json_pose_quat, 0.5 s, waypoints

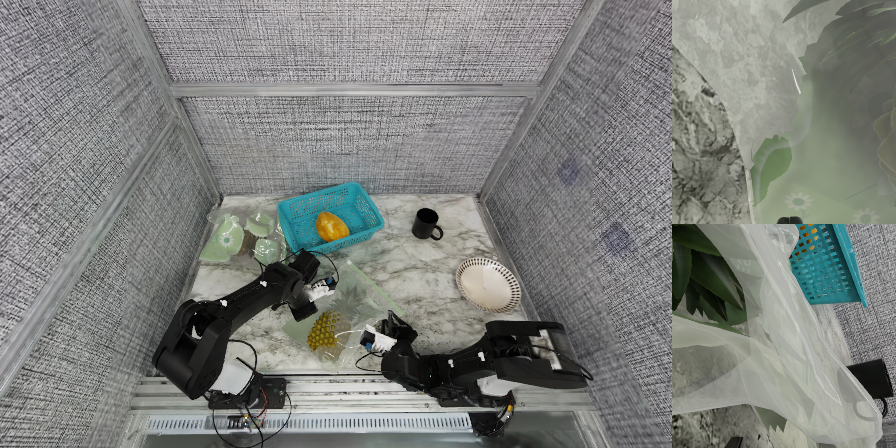R 180 -88 71, 94 21 -26, 32 -39 86, 34. L 214 158 60, 7 -14 -99, -88 -47 0, 0. Camera -121 66 887, 63 0 -78, -1 -100 0
{"right": {"position": [0.180, -0.088, 0.071], "rotation": [0.262, 0.627, 0.488, 0.548], "gripper": 0.034}, "left": {"position": [0.214, 0.158, 0.060], "rotation": [0.042, 0.856, -0.511, 0.066], "gripper": 0.000}}

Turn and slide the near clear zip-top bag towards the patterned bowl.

{"right": {"position": [0.181, -0.088, 0.077], "rotation": [0.252, 0.634, 0.470, 0.560], "gripper": 0.018}, "left": {"position": [0.216, 0.157, 0.059], "rotation": [0.042, 0.856, -0.510, 0.068]}}
